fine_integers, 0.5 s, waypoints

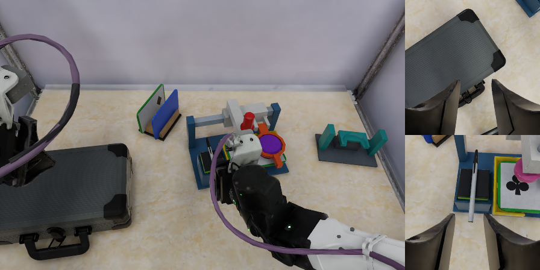R 331 -58 152, 89 28 -37, 28 -96 -5, 33. L 269 267 321, 70 -32 -64, -43 -90 -1, 38. Camera 8 5 719, 61 -2 -79, -1 -100 2
33122,-5840,15210,-24262,-3083,-16303,3346,26880,26712,32133,26288,-5914,12299,3846

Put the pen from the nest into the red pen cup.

34773,-4995,11567,-25410,-2523,-16023,3364,26879,26712,32131,26287,-5938,12281,3850
